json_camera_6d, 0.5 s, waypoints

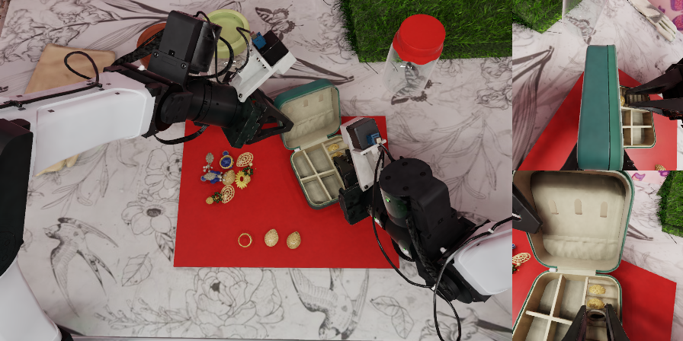R 133 -15 732, -39 -53 76, 88 -46 13, 19. L 37 -73 718, 82 13 56, 36 64 -68, 23. Camera 720, -6 -39 -92
{"right": {"position": [0.133, -0.015, 0.732], "rotation": [-0.275, -0.718, -0.640, 0.880, -0.455, 0.132], "gripper": 0.019}, "left": {"position": [0.037, -0.073, 0.718], "rotation": [0.446, -0.760, -0.473, 0.359, 0.636, -0.683], "gripper": 0.023}}

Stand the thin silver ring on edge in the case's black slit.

{"right": {"position": [0.132, -0.017, 0.730], "rotation": [-0.274, -0.709, -0.650, 0.879, -0.459, 0.129], "gripper": 0.018}, "left": {"position": [0.037, -0.074, 0.717], "rotation": [0.448, -0.759, -0.473, 0.364, 0.638, -0.678], "gripper": 0.011}}
